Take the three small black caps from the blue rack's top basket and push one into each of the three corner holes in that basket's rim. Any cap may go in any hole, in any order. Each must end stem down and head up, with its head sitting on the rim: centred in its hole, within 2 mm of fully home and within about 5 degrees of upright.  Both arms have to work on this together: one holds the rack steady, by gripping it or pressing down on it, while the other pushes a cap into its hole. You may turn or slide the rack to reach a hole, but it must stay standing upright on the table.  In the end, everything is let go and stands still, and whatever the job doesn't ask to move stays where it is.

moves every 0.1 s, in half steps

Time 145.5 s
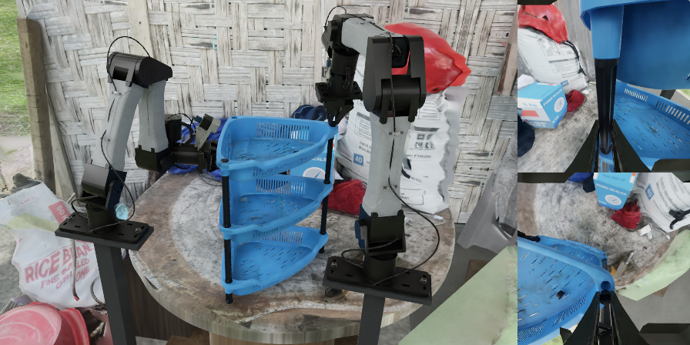C529 R547621535497596526599499515016 L488652547600507497497499400017

R497472512510498503490 L496506500
R497472512510498503490 L496506498
R497476510508500503490 L496506498
R497484506 L496506500
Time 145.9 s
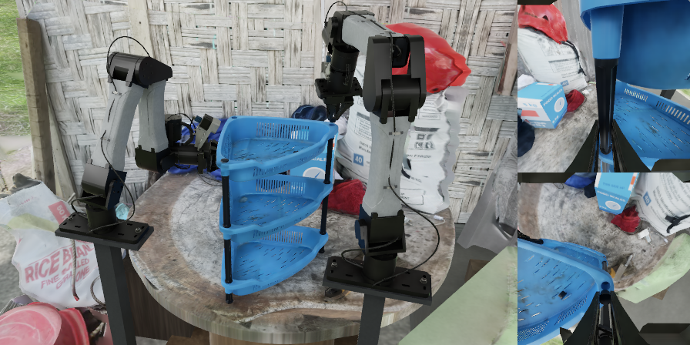C529 R547619537496596529599499516016 L488652547600507497497499400017

R498490502 L496506498
R498496500 L496506498
L496506500
L496506498
L496506500
L496506500
R502504502498500500490 L496506498
R501512506 L496506498
R501516508496502500490 L496506500
